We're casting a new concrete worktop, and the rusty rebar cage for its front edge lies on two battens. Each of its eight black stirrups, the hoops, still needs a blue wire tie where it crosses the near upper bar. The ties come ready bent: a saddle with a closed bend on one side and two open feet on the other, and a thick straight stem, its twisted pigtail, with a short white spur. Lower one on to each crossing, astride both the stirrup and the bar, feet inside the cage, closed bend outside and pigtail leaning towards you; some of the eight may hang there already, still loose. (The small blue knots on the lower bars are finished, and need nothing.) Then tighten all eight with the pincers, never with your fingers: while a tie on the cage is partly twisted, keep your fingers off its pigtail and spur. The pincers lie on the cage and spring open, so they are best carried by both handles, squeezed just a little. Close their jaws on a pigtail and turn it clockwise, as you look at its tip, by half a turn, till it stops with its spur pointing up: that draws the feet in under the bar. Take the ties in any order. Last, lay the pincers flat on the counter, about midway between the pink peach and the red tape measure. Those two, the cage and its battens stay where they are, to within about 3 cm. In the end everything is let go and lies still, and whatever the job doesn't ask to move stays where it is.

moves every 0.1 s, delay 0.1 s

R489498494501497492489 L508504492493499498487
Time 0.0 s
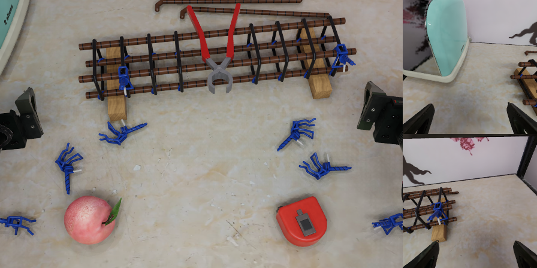C563 R577651350504534594600507494095 L419652348490535593599500511094

R478496488502494485489 L516508485486498495487
R469494483503492478483 L523510479481497493483
R468488482505492474489 L524510477478496492490
R472485483506493473489 L521517474474495492487
R475485484507494472494 L519524470472494492492
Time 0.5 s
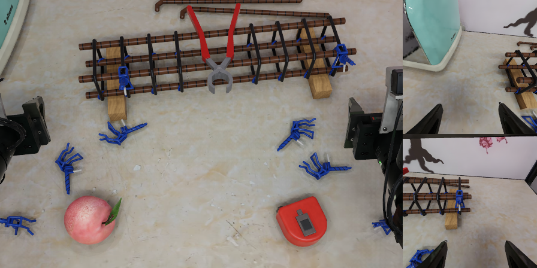C563 R564651344499533594599484507071 L428653343494552585599494511069

R476486483507494472486 L519525467471493492495
R475487483506494471489 L519524466471493492500
R475485483507494472483 L519520466472493493500
R475485483507494472488 L519518466473493493500
R477489482506495472488 L520519465472493493500
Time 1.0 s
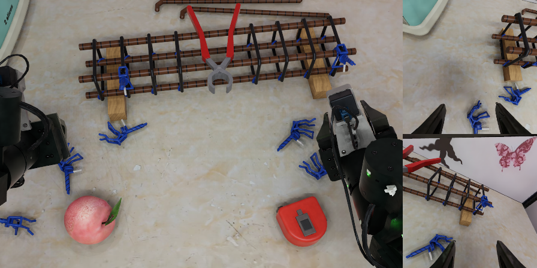C563 R551648337495528596586453518047 L438658333498576565598488517065

R477490482505495472494 L520522464471493493500
R476490482505495472486 L513517472478495495500
R476490482505495471489 L506512479486496497500
R476489483505495471494 L501507486492497499500
R475488485506495472500 L501503492495498500500
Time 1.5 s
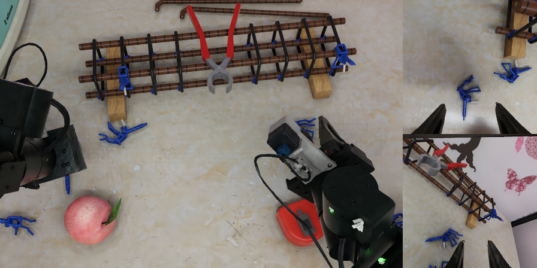C563 R538647328491526596562425526031 L443663326499588547596488524065

R474485486506495473500 L501501495497499500500
R473486486506495473500 L501500497
R472489485505495472500 L501500498
R472491485505495471500
R472491485505495471500
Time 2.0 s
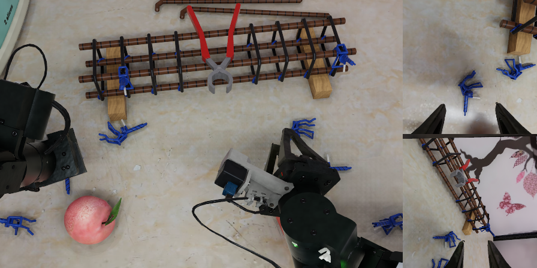C563 R525643321487523596531409526031 L443663324499589545596488526065

R473491485505494471500
R473491484505494472500
R472492484505494471500
R471493484504494471500
R471493484504494471500
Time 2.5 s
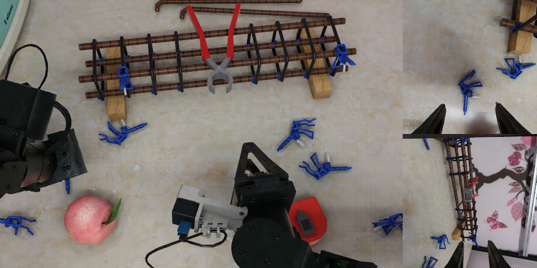C563 R512640314482523596497403523031 L443664324499590545596488526065

R474493485504494472500
R478495486504495475500
R483497489504496478500
R490498493503499484500
R492497494503499486500
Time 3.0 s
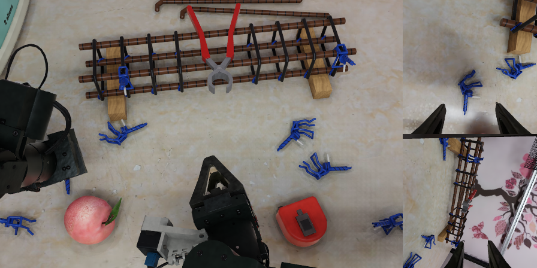C563 R503639309479525595469407518031 L443664324499590545596488526065

R492496495502499488500
R491496494502499489500
R491496495502499491500
R492497495502499491500
R492497495502499491500
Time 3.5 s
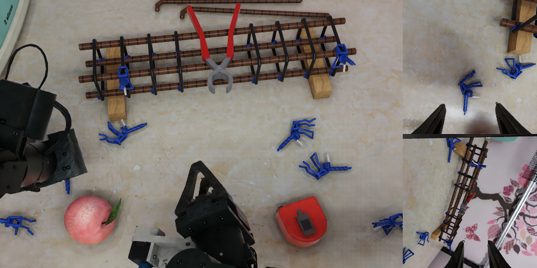C563 R500638307480526594458410515031 L443664324499590545596488526065

R491496495502499491500
R493496496502499493500
R496497497502500495500
R499498498502501497500
R499498499502501498500
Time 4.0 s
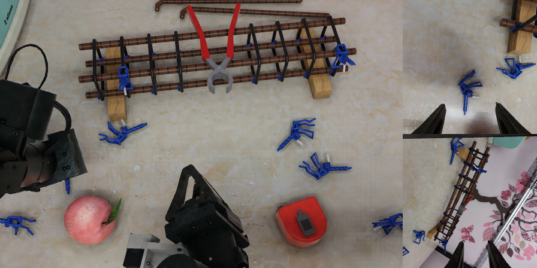C563 R498638306479526594453413514031 L443664324499590545596488526065

R499498499
R499497499
R499497499
R499497500
R499497500
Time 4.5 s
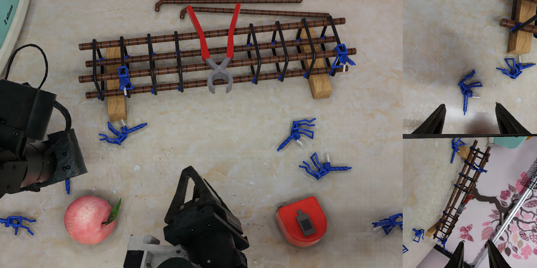C563 R497637306480525595451414513031 L443664324499589545596488526065

hold
hold
hold
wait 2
L500512505
L500525510
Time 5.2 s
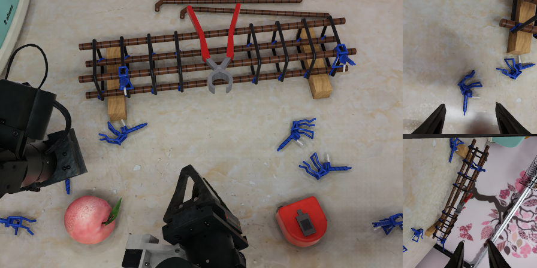C563 R497637306480525595452413513031 L443664325499589545596488526065

L499533513
L498535512
L498525510
L498516509
L498509505501501499492
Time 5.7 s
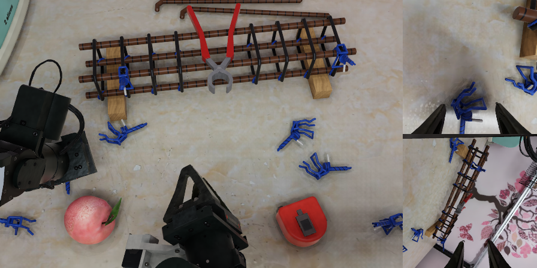C563 R497637306480525595452413513031 L444674330499590544596489526065

L498506501500501499492
L497506497499501500495
L497506495
L497506495
L496506494
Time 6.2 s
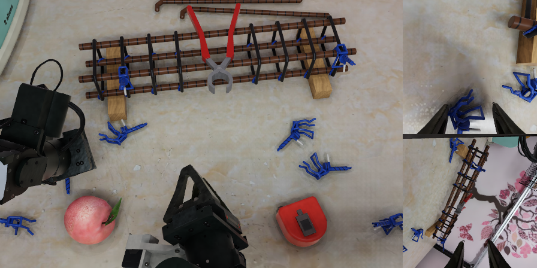C563 R497637306480525595452413513031 L444675331500589546596488525057

L496506494498500500472
L497504496498500500472
L499502498499500500484
L499502498499500500485
L500502498499500500485
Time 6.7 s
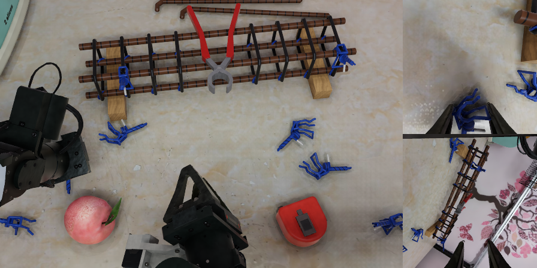C563 R497637306480525595452413513031 L443675330500589545596488524044

L500502498
L500502498
L500502498
L500502498
L499496498
L500490498
L500476498
L500462498
L503440501499498497490
L506424505499496494490
L508418502497494492490
L507421495493493492490
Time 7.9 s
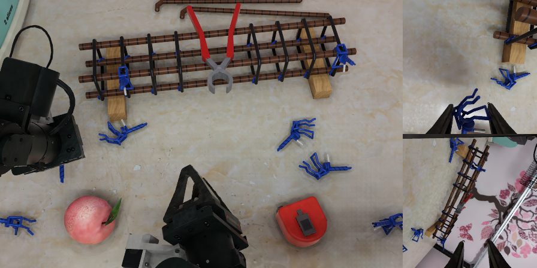C563 R497637306480525595451413513031 L445656332502590543595485526044

L508427487490492491490
L509430484488491491490
L523440482487491490490
L536451480485490490490
L545472478485491491490
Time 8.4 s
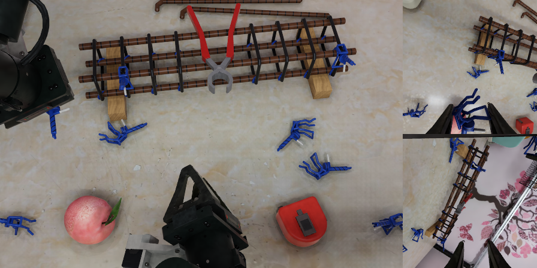C563 R497637306480525595452413513031 L454628333511593535590476537044

L548485478487492492490
L544493481489492493490
L528493488493492495490
L530491493496492494490
L534490494497492494490
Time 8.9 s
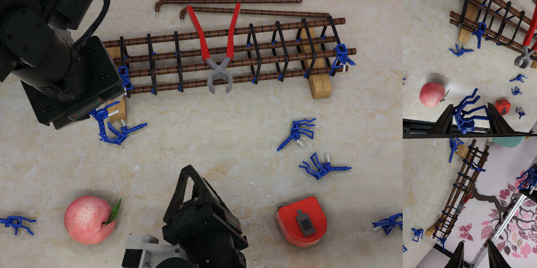C563 R497637306480525595452413513031 L468627328515596524586476545044

L544489494497493493490
L535490495498495494490
L530500495497494494490
L529508495497493493490
L533513497497492493490
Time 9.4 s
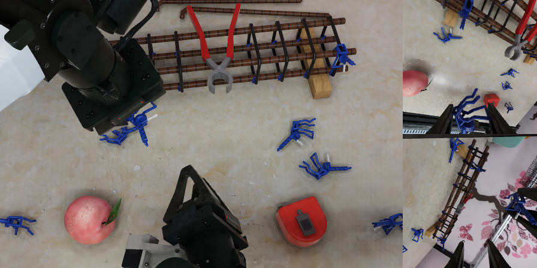C563 R497637306480525595452413513031 L480628326519596520582473551044

L528511498497494494490
L521513500498495494490
L513513501499495494490
L511513500500496495490
L511509502501497495490
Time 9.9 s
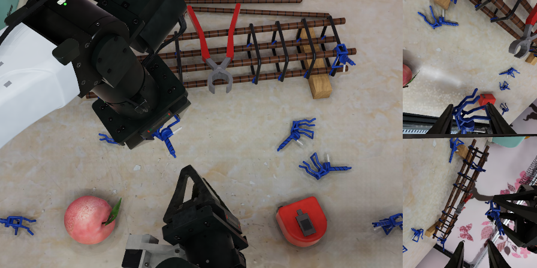C563 R497637306480525595452413513031 L487638325522596515578473557044

L511503503502498495490
L511501502502498495490
L510502501501498496490
L509502500501498496490
L509502500501499496490
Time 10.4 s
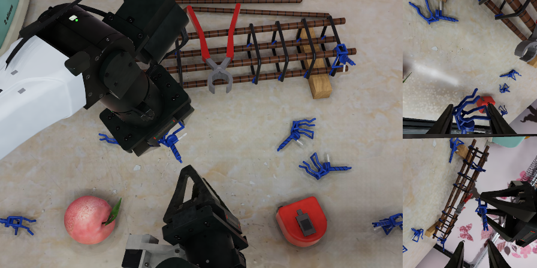C563 R497637306480525595452413513031 L488642325524596515576471559044

L509502500501499497490
L508499500501499497490
L508496500
L506496499
L506496499
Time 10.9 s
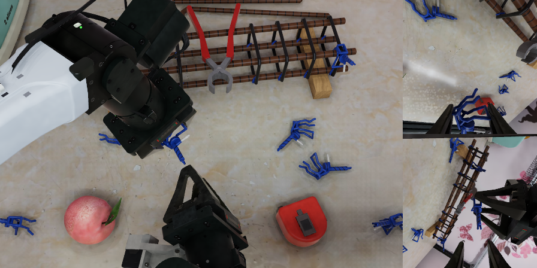C563 R497637306480525595452413513031 L489643325526595516575470560044

L505496499
L505496499
L504496499
L503496500
L502496501
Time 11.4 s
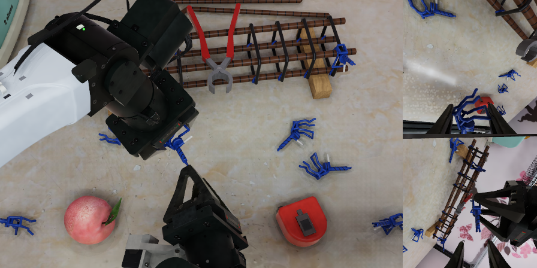C563 R497637306480525595452413513031 L490643325526595515574470560044

L501496501
L501496501
L501496501
L501496501
L501496501
L501497501
L500497501
L500498500
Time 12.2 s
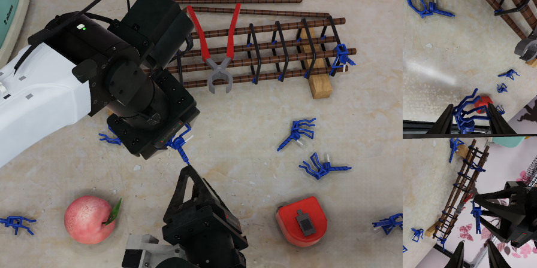C563 R497637306480525595452413513031 L491643325527595516574469560044

hold
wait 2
R495499510501501500500
R491498520502503499500
R489499528502503500500
R491498532
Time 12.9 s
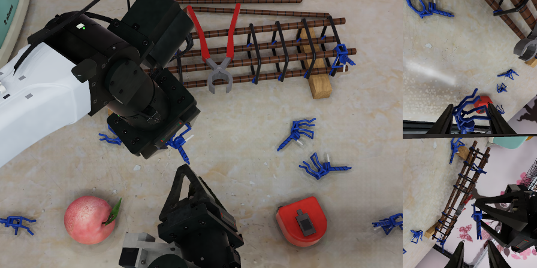C563 R495638309482525595450414513031 L491643325527595516574469560044

R494497526
R494496519
R494494511501499502494
R496494507501499502494
R498494506
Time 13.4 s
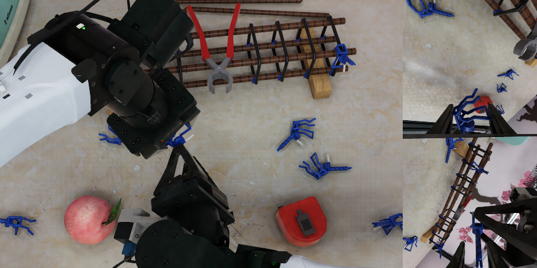C563 R494639315482525595451414514025 L491642325527595516574469559044

R499495506
R500495506
R500495506
R500496505501501501475
R499497503501500501475
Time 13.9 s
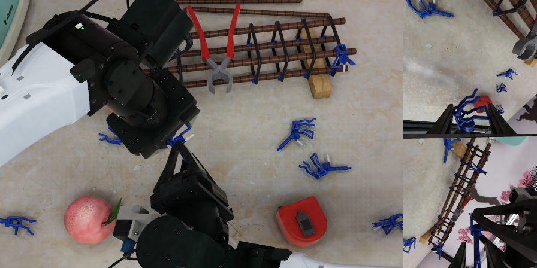C563 R494638316482524595451414513009 L491642325527595516574469559044

R499499501501500500491
R499499501501500500495
R500499500501500500495
R500499500500500501495
hold
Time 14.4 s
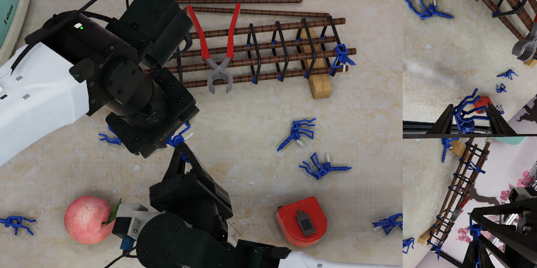C563 R493638316482524595451414513007 L490642325526595517574469559044

hold
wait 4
L501501499499501500525
L501501499499501500525
L500501500500500500519
L498502501
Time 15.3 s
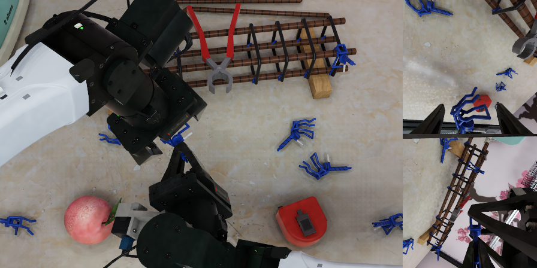C563 R493638316482524595452413512007 L491642325528595516574468559068

L498502502
L498501502
L497498501
L496494500
L492480497
L488466495
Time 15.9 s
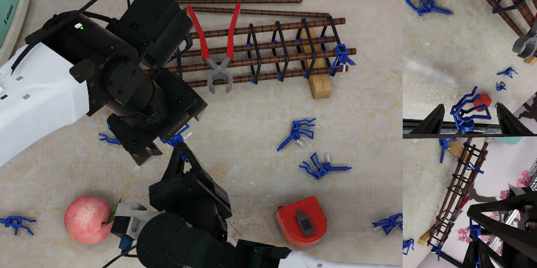C563 R493638316482524595452413513007 L491642324527595515574469560068

L487457495
R506503501499502501495 L489465496
R510506502498503503495 L490480496
R520503503496507509495 L491494498
R529499503494510514495 L493497500
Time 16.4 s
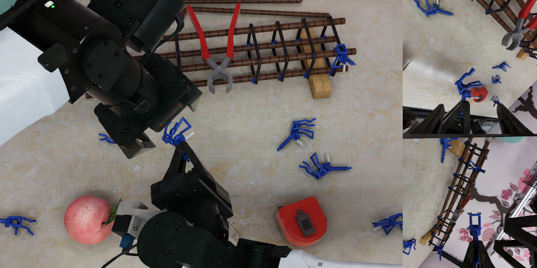C563 R495639317484525595455412515007 L489632322528595516574468559068

R535495503492513519495 L495496502
R537493502492514521495 L495496503
R537497502491515520495 L496496504
R537501501490514519495 L497497504
R537503501489514519495 L499498503
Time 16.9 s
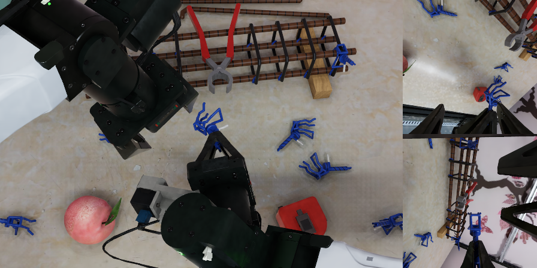C563 R507634319493530595483406529007 L488631322527595516574469559068

R536501501490514520495
R533500502490514520495
R531499504490514520495
R527498507489514521495
R524497508490513522495
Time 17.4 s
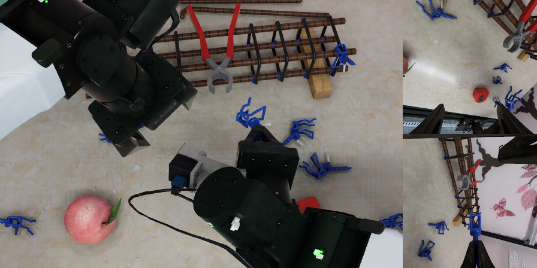C563 R521633321502540592513409540007 L488631323527595516574468559068

R521497511490513522495
R519498512490512522495
R516498515490512522495
R513498517491512523495
R510498520491512523495
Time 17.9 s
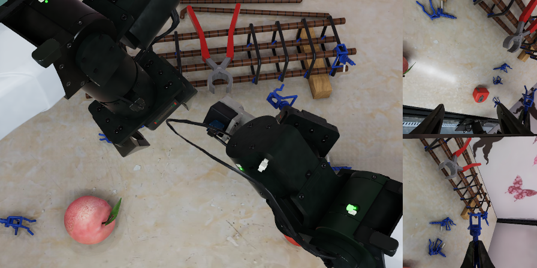C563 R530631328507551586544421543007 L488631323527595516574468559068

R507500522491512523495
R504503525490511522495
R502507527489511521495
R501507528489511522495
R501506528489511522495
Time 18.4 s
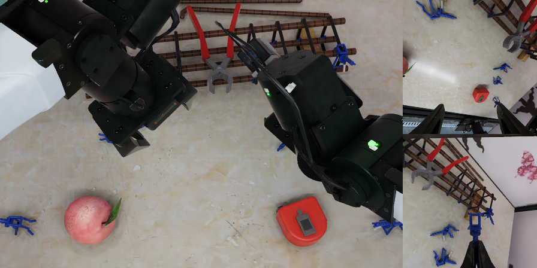C563 R535630339507561579571442539007 L488631323527595516574468559068

R501506527489511522495
R500506527489511522495
R500508527489511522495
R499509526489511522495
R497509517492507516495
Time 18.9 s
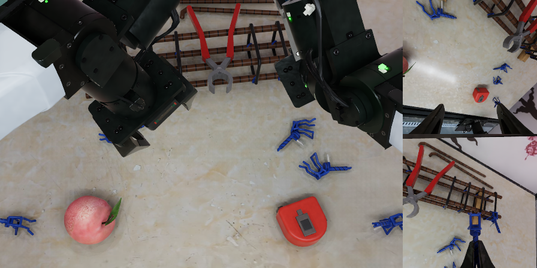C563 R538630352503570571590468529007 L488631323527595516574468559068

R495512513492506515495
R494514511492506515495
R494514514493506514495
R495515513494506512495
R494514509495505510495
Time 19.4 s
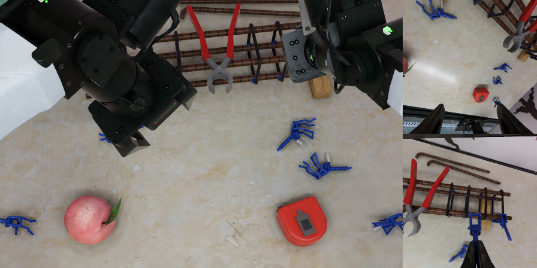C563 R538633357497576565597487520007 L488631323527595516574468559068

R493512508495504509495
R494511508496504508495
R495510509497504508495
R495511508497503507495
R494510508497502506495
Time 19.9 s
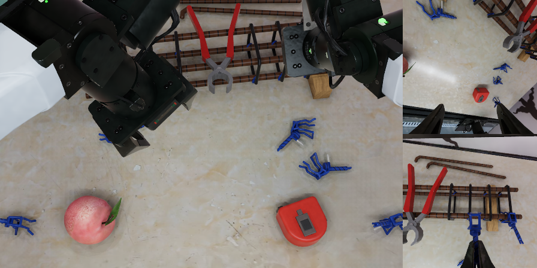C563 R538636359494578563599496515007 L488631323527595516574468559068

R494506507498501504495
R494504506499500503495
R496502505
R496503504
R497503504
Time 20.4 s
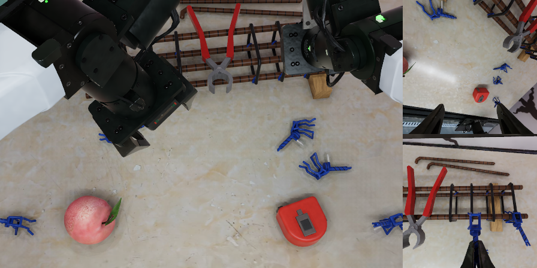C563 R537637360492578562599499514007 L488631323527595516574468559068

R497503504
R497503504
R498502503
R499500502
hold
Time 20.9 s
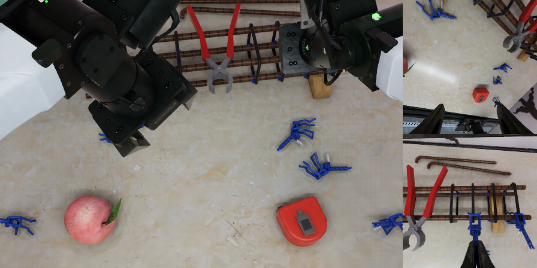C563 R536638360492579561599500514007 L488631323527595516574468559068

R500498501
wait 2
R499507500503499500495 L502499497507502498484
R498515500504499500495 L505498495515503496484
R499521499503499500495 L506496492522504494482
R500521497 L509488492528505492490
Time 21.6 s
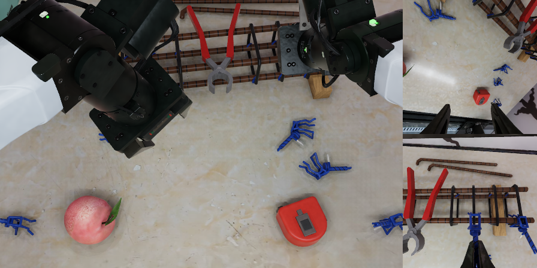C563 R536642361491578562599500514007 L488634320528593522575464555049

R499516499 L512483498531505490482
R499516500 L512483502532504490487
R499519499 L513485504532504490493
R499522500 L513485504532504490500
R499524499 L513482504532504490500
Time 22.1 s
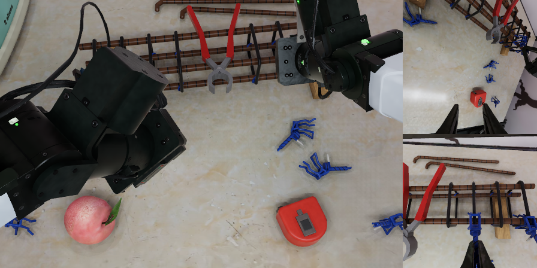C563 R536645362490576564599501514007 L491633315539579548574442534031

R499527499 L513479504533504489500
R500527499 L513477503533504489500
R500527499498499498495 L512477502533504489500
R500527498497499497514 L510477504526502491500
R500527497497499497512 L507477507518500492500
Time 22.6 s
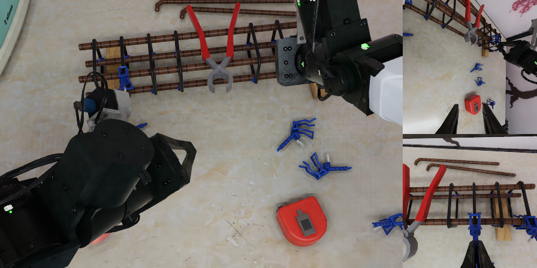C563 R536645362489574566599502514008 L494633313549557566571430509031

R501527496496499497509 L504478508512499494500
R502518493497499497500 L502483505508500496500
R501506496 L500489502506500497500
L500491500505500498500
L499493500504500498500
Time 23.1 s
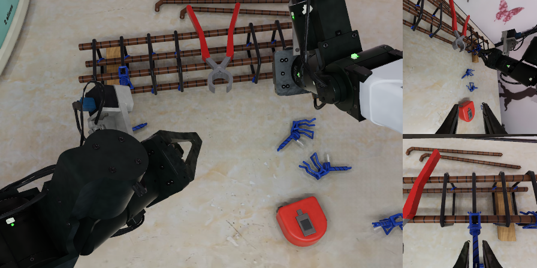C563 R536652362490576564599500515018 L496628315551549571567426503031

L500497499
R502492491
R503484485
R505472475
R504461468
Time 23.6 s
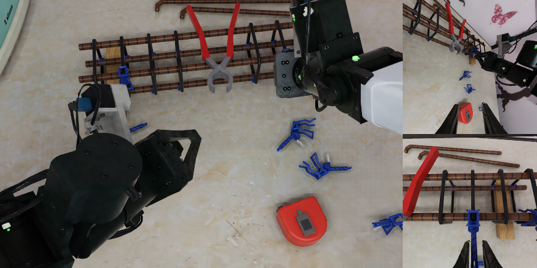C563 R537651359491577563599499515018 L496627315551546572566425501031

R502465470
R502484476496508500540
R504505480492516499540
R505518482489522499528
R505519486490525499507
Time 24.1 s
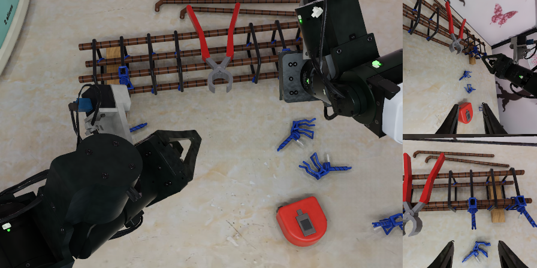C563 R537644351497578563600499507060 L496627315551546572566425501031

R506519488491527499500
R507519488491528499500
R507518487492529499500
R508518487492529499500
R508518486492529499500
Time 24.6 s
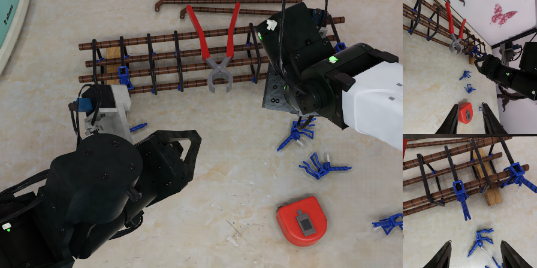C563 R537653348514584552597497478063 L496627315551546572566425501031

R508518485491529498500
R508516485492527498500
R508514484492524497500
R509511484493521497500
R508506487495515497500
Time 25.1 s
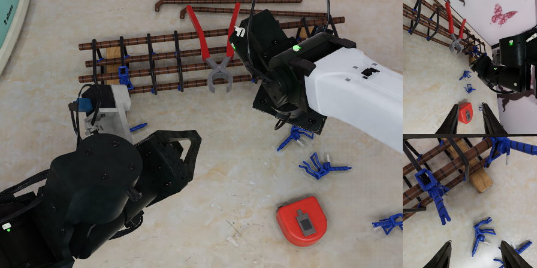C563 R538660346527588539587494452063 L496627315551546572566425501031

R507505488496513496500
R506505489496512496500
R505506490495512496500
R505507489495513496500
R506506489495512496500
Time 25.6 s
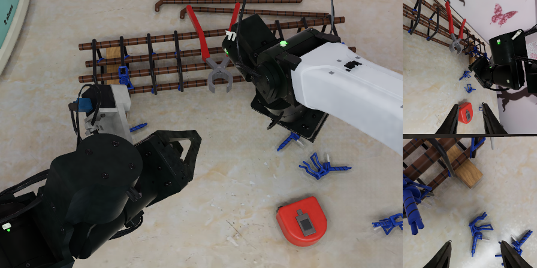C563 R539663344533589531579492439063 L496627315551546572566425501031

R505503489496509496500
R504500491496506496500
R504498492497503496500
R504498493497502496500
R504499493497502496500
